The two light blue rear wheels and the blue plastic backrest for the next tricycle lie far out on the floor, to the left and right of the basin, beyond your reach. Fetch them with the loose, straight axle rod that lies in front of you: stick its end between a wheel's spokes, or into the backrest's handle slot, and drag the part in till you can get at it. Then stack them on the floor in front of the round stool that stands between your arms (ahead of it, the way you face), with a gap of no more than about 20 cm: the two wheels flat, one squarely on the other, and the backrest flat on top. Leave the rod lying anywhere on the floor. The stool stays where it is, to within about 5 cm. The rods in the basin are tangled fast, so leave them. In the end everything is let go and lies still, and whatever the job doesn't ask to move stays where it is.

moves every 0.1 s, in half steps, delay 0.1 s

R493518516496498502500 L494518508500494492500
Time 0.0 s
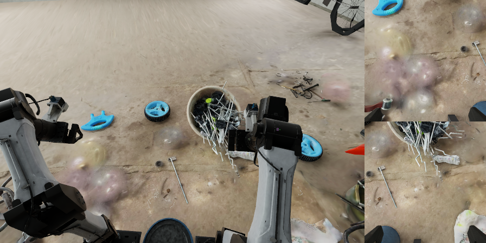C549 R553629336504586551600499494095 L394631344503588548600500495094

R484538531494494502500 L487536517499488484500
R474560547490492504491 L483554525499482474492
R469572555488492503491 L480562531502478468492
R473562553490494504495 L480556531503478470495
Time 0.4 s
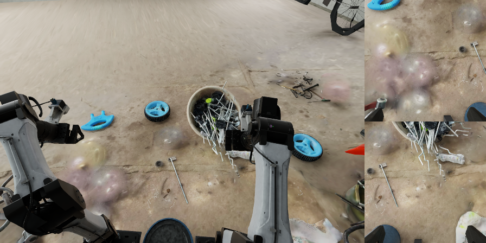C549 R551635340501588548600500498088 L393637346506589546600493499089

R471560551492494504494 L483552529505478470494
R470562547494494504494 L485550529506476468495
R466564542492494502500 L485550525506476468500
R462568540492494502494 L485552525504476468494
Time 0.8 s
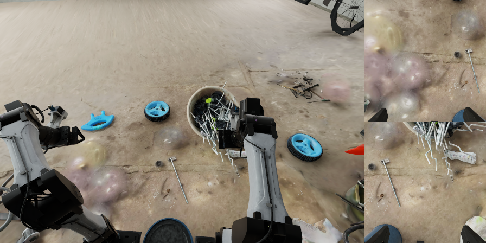C549 R546646348497591542600502502081 L390647349513588546597480511083

R460568538492494502494 L487554523504476468494
R462568532492494502500 L489552519504476468500
R461570528490494502494 L491554516504476466495
R459574526490494502494 L491554514504476466495
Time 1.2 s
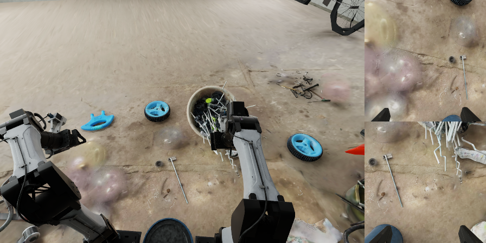C549 R540657353494593537600503507074 L388657351520586547591466523076

R459572522490494500500 L493552514504478468500
R457576516490496500494 L495552512504476466494
R455576514490496500494 L496552510504476466494
R457574510490496500500 L498550508504476468500
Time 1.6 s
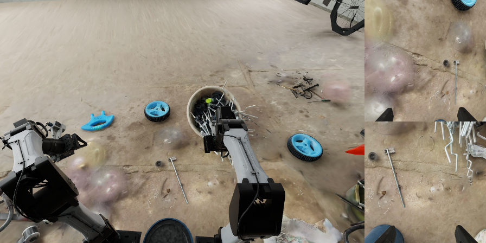C549 R533669355493595531599504511065 L387666352527583549582454533069

R456576506490494500493 L498550506504476466495
R456578500490494498494 L502550504502476466495
R458576496490494498500 L502548502502478466500
R456576492488494497494 L504548498502476466494
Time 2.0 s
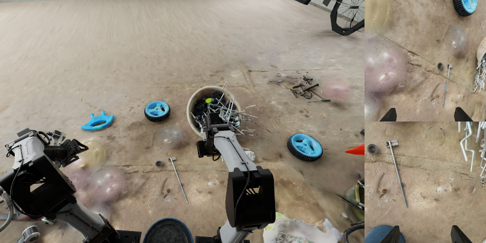C549 R526681356492596525599505516058 L386675352533580551571444543064

R459578488488494497494 L506548496502476466494
R459576486488494497500 L508544496502476466500
R461578478488494495495 L508544496502478466500
R461578474488494495495 L510544494502476464500
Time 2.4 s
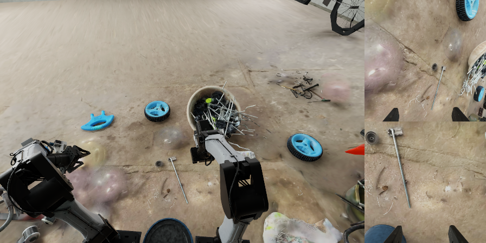C549 R519692354491598519598505520051 L387684350538576553556435552058

R463576472488494495500 L510542492502478464500
R466578468488494495500 L514540491500476464500
R468578464488494493500 L516538491500476464500
R470574460488494493500 L519536489502478464500
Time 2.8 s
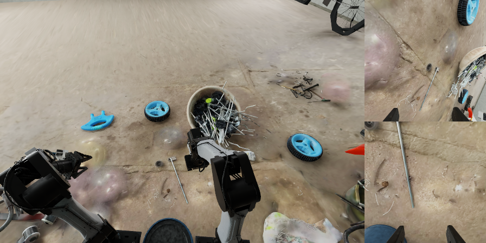C549 R513704350492599513597504525048 L388692348542571557540429558058

R470574456488494493500 L519536487502478464500
R474574451488494493500 L519536485500476464500
R476572451488494491500 L521532485500478464500
R481568447488494491500 L523530489500478464500
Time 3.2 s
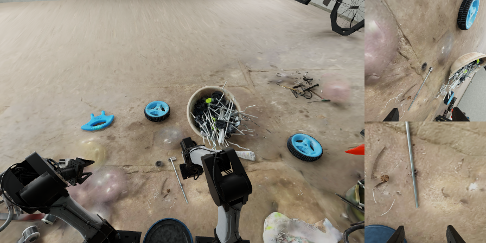C549 R508715344494599508596504529048 L391699346546566560523426563058

R484560453490496492500 L522526493502480466500
R490552455490496492500 L524524495501482470500
R494544462492498494500 L520518497501484474500
R498534468492498494500 L514510499503488478500
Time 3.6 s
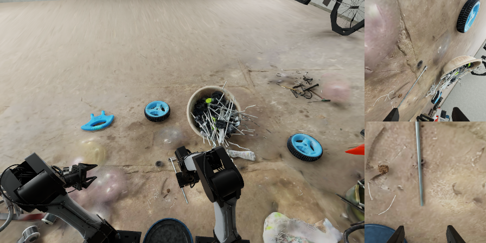C549 R505724337496600504594502533048 L394704344548561563508425566058

R499528470492500494500 L514508505503492482500
R501524472492498494500 L515508511503494486500
R501524470492498494500 L519508511503496488500
R506524468490498494500 L521508511503496488500
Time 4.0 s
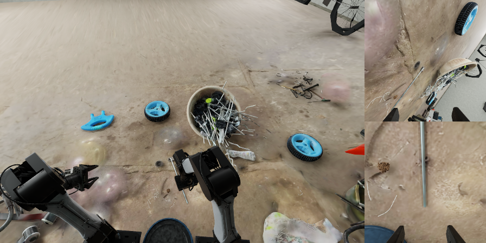C549 R503727335496600504594502534048 L394706345548559565503425566058

R505522470490498494500 L523508513503498488500
R505522470490500492500 L523508513500498490500
R504522468490498492500 L521508513500498490500
R505520470492500494500 L520506509500498490500
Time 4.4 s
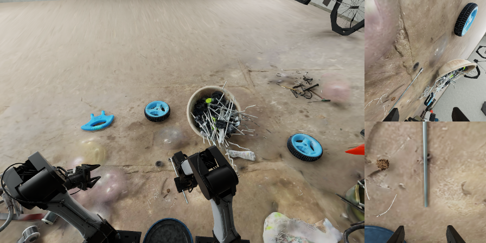C549 R503729334497600503594502534048 L396708347548558566501425566058

R509516472492500494500 L514504505500500490500
R509512476492500494500 L514502501500500490500
R509508480492500494500 L514500499500500490500
R509508480492500494500 L514498499500500490500
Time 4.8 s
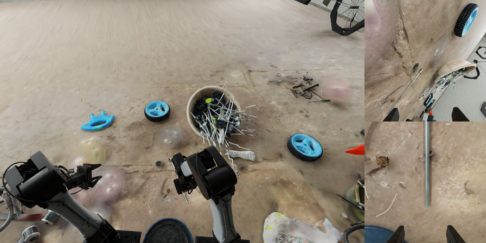C549 R503730333497600502594502535048 L396709347547558566500425566058

R509508480492500494500 L514498499500500490500
R509508480492500494500 L514498499500500492500
R507506484494500496500 L512500497500500494500
R507502488 L508500498
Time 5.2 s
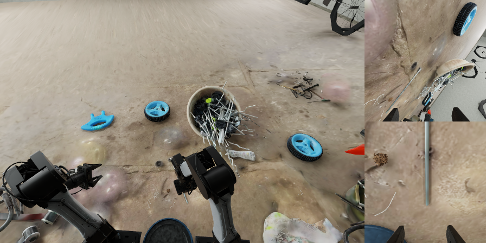C549 R503731331499600501594501535048 L397708348549557567498424565058

R504500492
R502500496
hold
hold
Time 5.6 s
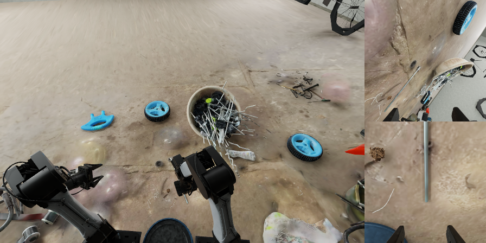C549 R504731330500600499594500535048 L398708347549556567497424565058

hold
R500524500500498500494
R502550498500498500494
R504574496500498500492
R504584500504496502495
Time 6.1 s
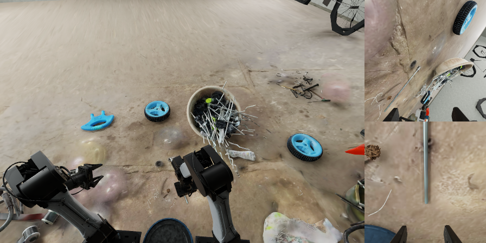C549 R505738328502600496594500535040 L398708347549556567497424565058

R497572512508496504500
R493560522510496506500
R491546526512496507500
R491538526510498506500
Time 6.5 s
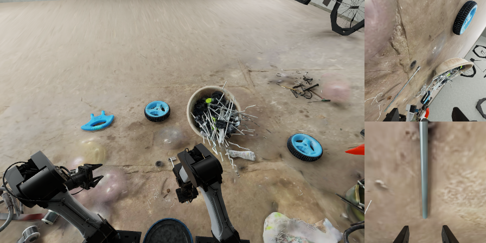C549 R506748326502600495594500535038 L398708347549556567497424565058

R491530526510498504500
R491528526508498504500
R491526526508498504500
R491526524508498504500
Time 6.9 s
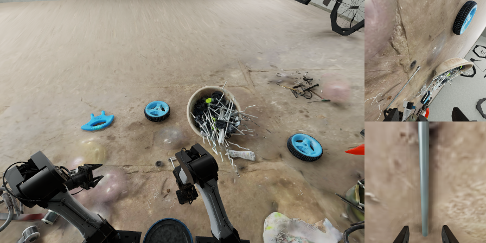C549 R506753326502600496594500535038 L398708347549556567497424565058

R493516520508498504500
R493512518506498504500
R495512516506498502463
R495512516506498502463
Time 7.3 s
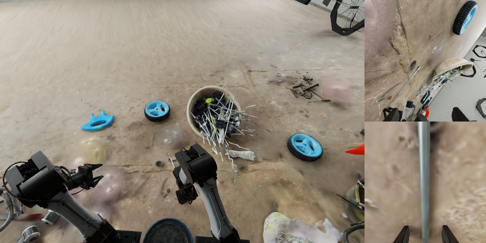C549 R505754327501600496594500535026 L398708347549556567497424565058

R499512516506498500485
R499512516506498500495
R499512514506498500495
R499512514506498500495
R499480516506498500495
R499450514506498500495
R483426523506484500495
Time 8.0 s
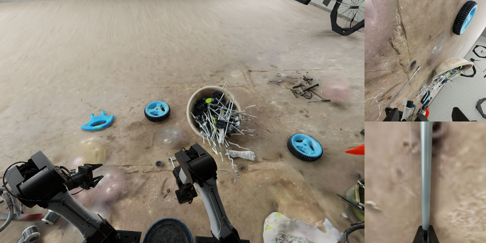C549 R505754327501600496594500535007 L398708347549556567497424565058

R464406536506470502495
R439418555510456506495
R429436561508448506495
R431450555506444504495
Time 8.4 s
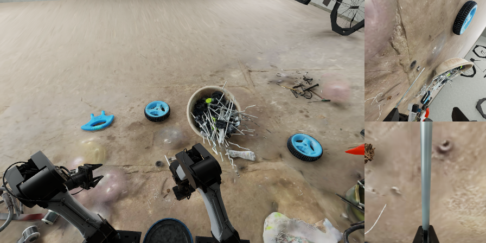C549 R499743331501600498587500549007 L398708347549556567497424565058

R434456547504442502495
R436460543502440502495
R438466541500438502495
R438470539500438502495
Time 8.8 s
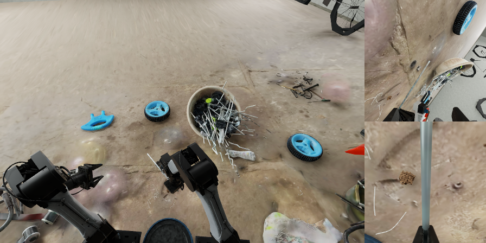C549 R490738338501600499573500568007 L398708347549556567497424565058

R440472537500440500495
R438472537500438502495
R436470539500438502495
R434468539500438502495
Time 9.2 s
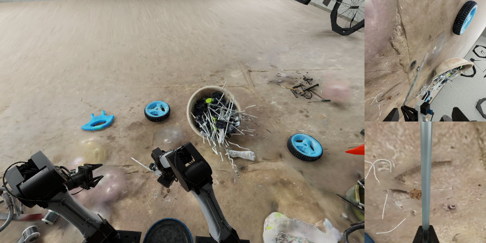C549 R479734344502600500548499588007 L398708347549556567497424565058

R434468539500438502495
R434468537498438502495
R436468535498438502495
R442446531498444502495
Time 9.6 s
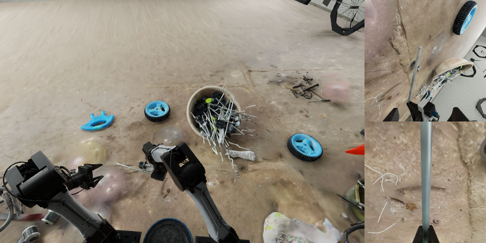C549 R470730350502600501525499597007 L398708347549556567497424565058

R449424526498448502495
R467408514496462504495
R482406505496476504495
R496436494494486502495
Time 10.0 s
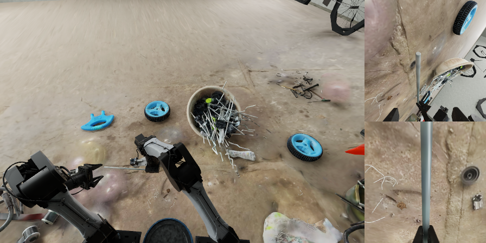C549 R463721355502600501503498600007 L398708347549556567497424565058

R496454494496492504495
R490460502500494508495
R483460511504494510495
R479460513505496512495
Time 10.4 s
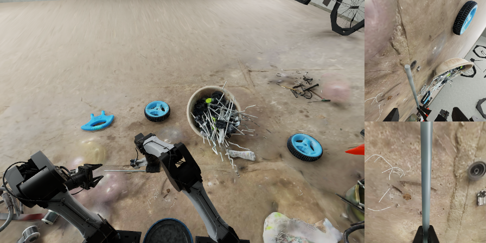C549 R465719353506600497501503600007 L398708347549556567497424565058

R479460515505496512495
R479464515505496512495
R481468511506498510495
R488476507504498508495
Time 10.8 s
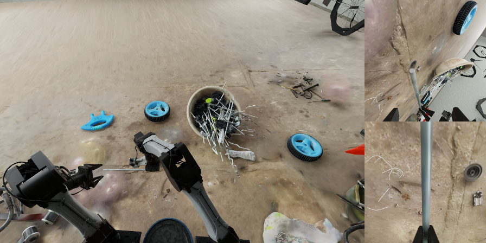C549 R464716354504600498499502600007 L398708347549556567497424565058

R494488504
hold
R500506500
R502506500
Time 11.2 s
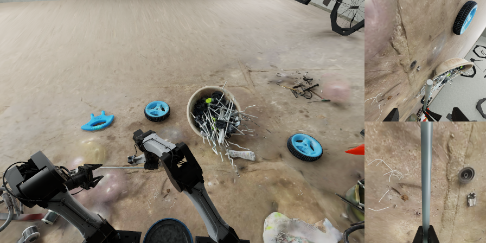C549 R462713354501600500498500600007 L398708347549556567497424565058

R502506500
R502506500
R502506500
R502506500
R502506500
R502506500
R502506498
R502506498
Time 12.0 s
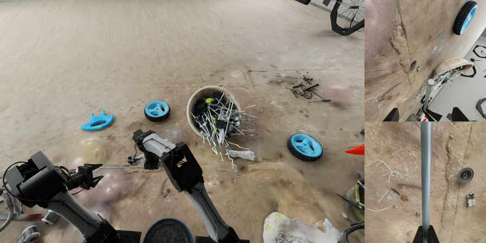C549 R462713355500600500498500600007 L398708347549556567497424565058

R502506498
R502506498 L507510514500502500483
R502506496 L513516525502502500484
R502506498 L516522533502502500491
R502506498 L509518526
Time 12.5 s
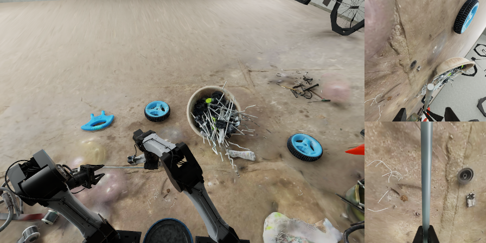C549 R462713355500600500498500600007 L400710350551556566499424565043

R502504498 L507516520500498500488
R502504498 L505516516500496500488
R502504498 L509518512500498500493
R502504498 L511518511
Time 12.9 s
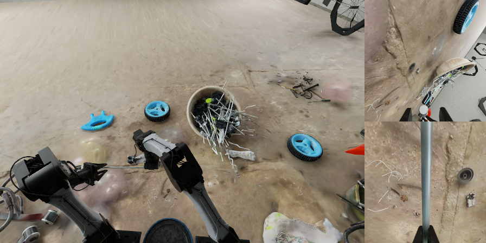C549 R462713355500600500498500600007 L401711354550555566500423564031

R502504498 L512518509
R502504498 L510518508
R502504498 L510516504
R502504498 L506514500
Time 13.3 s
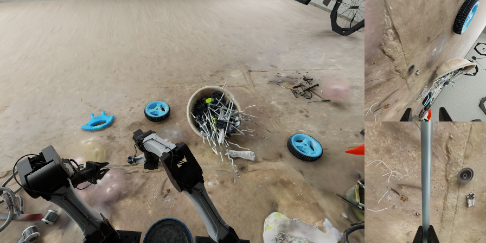C549 R462713355500600500498500600006 L402713356550555566500423564031

R502504498 L504510496
R502504498 L504508494
R502504498 L504508494
R502504498 L506508494
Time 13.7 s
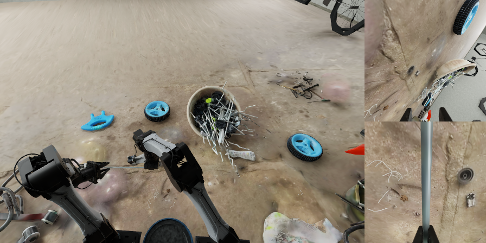C549 R462713355500600500498500600006 L402714357550555567500423564031

R502504498 L504508494
R502504498 L504506496
hold
hold
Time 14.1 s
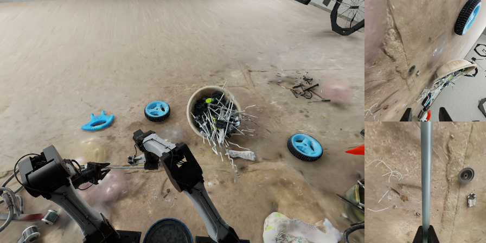C549 R462714354501600500498500600006 L403715356550556566499424565031

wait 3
L494498496498498500500
L490496494500496502500
L486494491
L488492493
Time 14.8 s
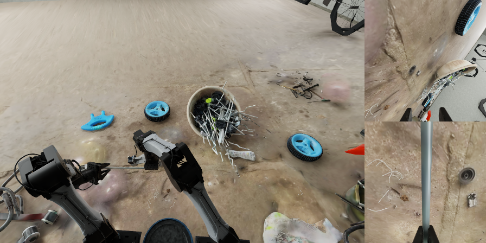C549 R462714354501600500498500600006 L403715356550556566499424565031

L486490495
L488490497
L488490499
L490490500
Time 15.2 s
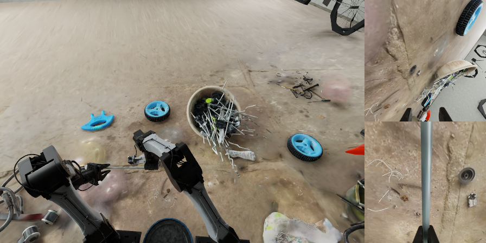C549 R462714354501600500498500600006 L403715355550556566498425566031

L490490500
L490490500
L492490502
L494490504
L496490504
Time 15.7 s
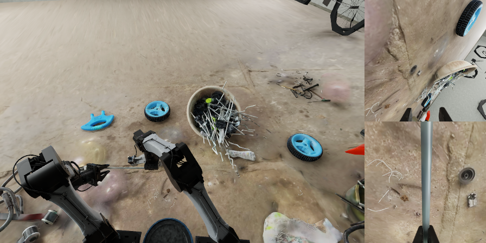C549 R462714354501600500498500600006 L403715354549556566498425566031

L496492504
L496496504
hold
hold
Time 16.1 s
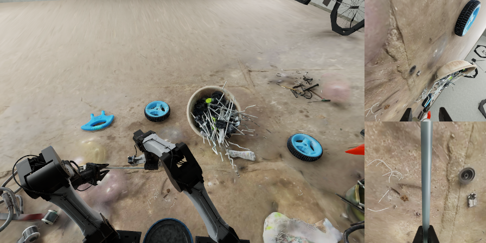C549 R462714354501600500498500600006 L402714355549556567499424565031

hold
hold
hold
L500502500498500500470
L500502500498500500470
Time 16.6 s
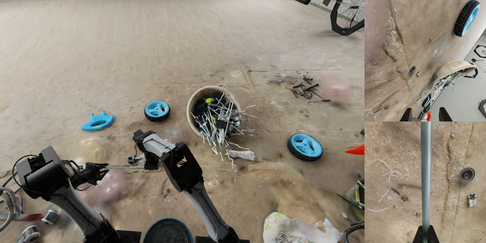C549 R462714354501600500498500600006 L402714355549556567499424565021

L502502500498500500489
L502500500500500500495
L502500500500500500495
L502500500500500500495
R502500500500500500530
R502498500500500500530
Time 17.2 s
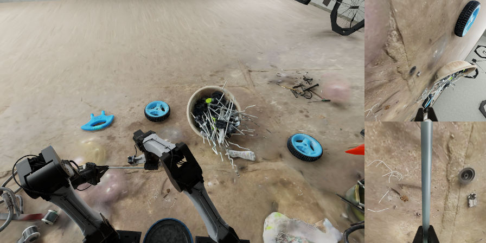C549 R462714354501600500498500600014 L402714355548557567500424565006

R500500500500500500521
L504496500
L506496502
L506496500
R516474501 L486496501
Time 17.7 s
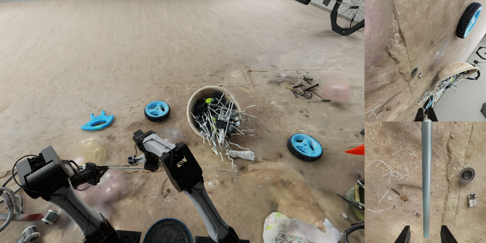C549 R462714354501600500498500600035 L401715355547558566500425566006

R530450499 L468496500
R546428502500506502500 L454492502
R556404509502514504500 L452496502500502498495
R551402513504516506500 L468502494498504496495
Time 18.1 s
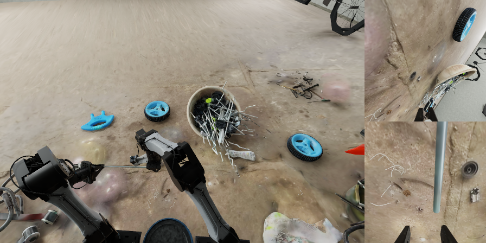C549 R467711354502600498500502600035 L394713356545558568502423564007

R547422512502526510500 L474490507500508506495
R546444508498536510500 L471476521501510518495
R546458508495542512505 L464462536503512530495
R544458510497546514505 L458450546502512540495
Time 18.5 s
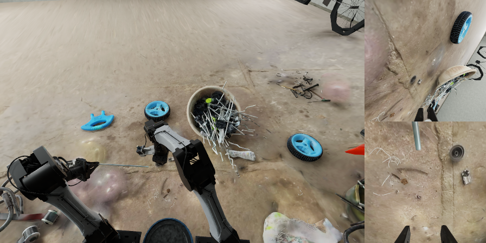C549 R475701358498600500513501599036 L388710359544559568508422562007

R530460507499538512500 L468456536502510534495
R524456509501536514500 L468448538502510536495
R521456513503538514500 L464448540502510536495
R520462509503534512500 L466452538502508534495
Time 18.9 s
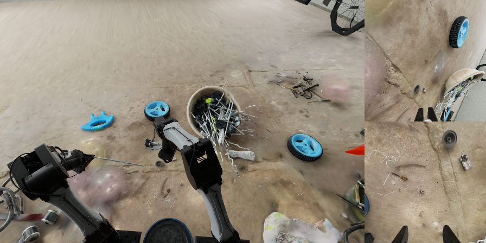C549 R482698359494600498533504594040 L382702366536565567527424559007

R523460513503536514505 L462442544506508538494
R525458515503538514505 L462436544506506540494
R523458515503536514500 L462436544506506538494
R525458515505536514500 L460428550508506540495
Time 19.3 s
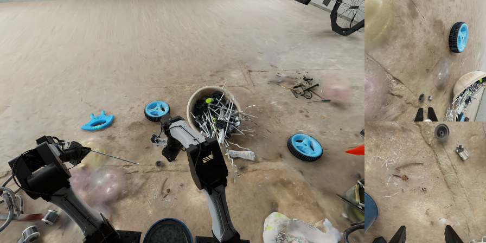C549 R487696360490600498547506588044 L378696372529567568540427556007

R525458513505538514500 L457426552508506542494
R523460511505536514500 L458430550508504540494
R523458513505536516505 L457428554508504544494
R525458513505538516505 L455426556510502545494
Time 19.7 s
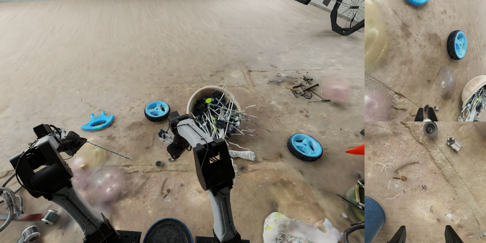C549 R493692362486599500563509577047 L373686381519569570555434550007

R523460513505536514500 L457432552508502542494
R525458513505538514500 L455434558510502545494
R527458513505540516500 L453438562512500547494
R521460511503534514500 L457450556510500543494
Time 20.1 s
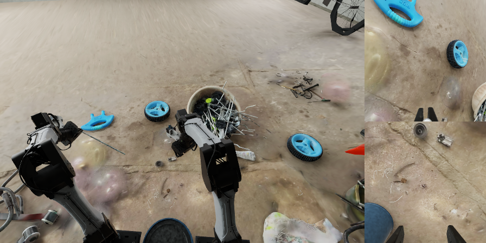C549 R498690362482598502574512566049 L369677388510568573567441546007

R527460511503538516505 L455458566512498545494
R528458509503540516505 L450460574514498549494
R522462507505534514500 L453468566512496543494
R528458509505538516500 L450462574516496549494
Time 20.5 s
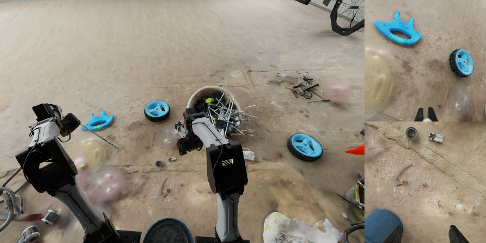C549 R504687363478597504584517552053 L366670396500565576577451542007

R530456509505542518500 L448454582519494555494
R522462507505532514500 L451460570518494547494
R528460507505536514500 L452462576522492549494
R528460507505538516500 L452460580525490553494
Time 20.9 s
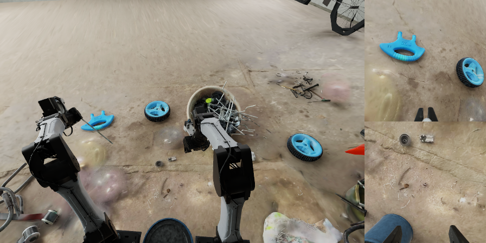C549 R510684363474596508591522535053 L363668405490561579584463539007

R536458504503546520500 L449468592531488560494
R542454506505550520500 L455472598533486564494
R526460507505536516500 L458468574530488552494
R516462507507530514500 L459474562530486548494
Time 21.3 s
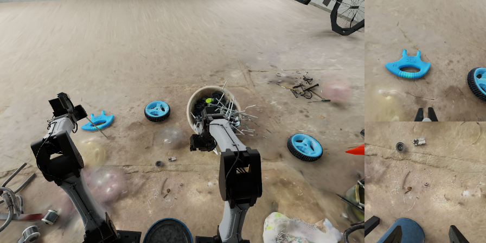C549 R516681362470595512595528515053 L361670415479552583590478537007

R512468507505526512500 L461474552530486544494
R514470505505526512500 L464482550530484542494
R516468507505524512500 L466498542526484537494
R512470507508518508500 L474498533521486529494
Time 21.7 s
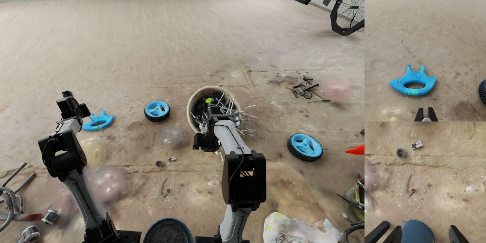C549 R519679362468593515595532503053 L359670422470541586592488538007

R506472506508514508500 L481492527519488527494
R504476506508512506500 L479484523519488525494
R506476506508512506500 L477482521521488525494
R506474508508512506500 L479490521519488523494
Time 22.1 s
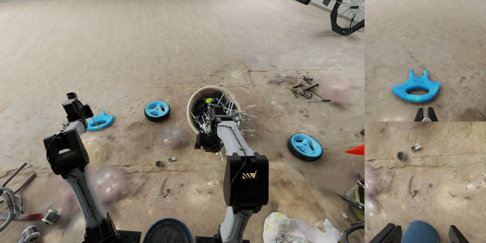C549 R521678361467593516594534496053 L359673425466536587592492538007

R506474508510510506500 L481496519517488521494
R506474508510510506500 L483498519517488521494
R504474508510508504500 L483492515515490519494
R502476508510506504500 L481486511515490517494
